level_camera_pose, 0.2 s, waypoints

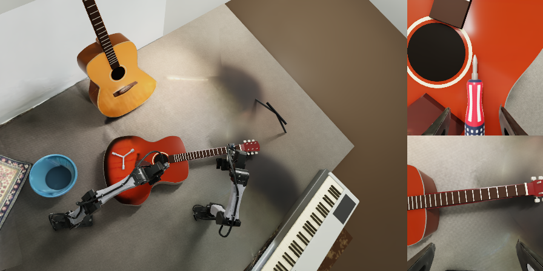R 420 1348 298, -4 87 49, 100 0 8, 92. L 39 1514 230, 32 93 19, 53 0 -85, 56. Camera 1664, 20 93 30, 98 -21 0
R605837325496587549600500508092 L510879307532593519553500415056

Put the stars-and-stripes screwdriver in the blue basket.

L510883307530593519553500415056
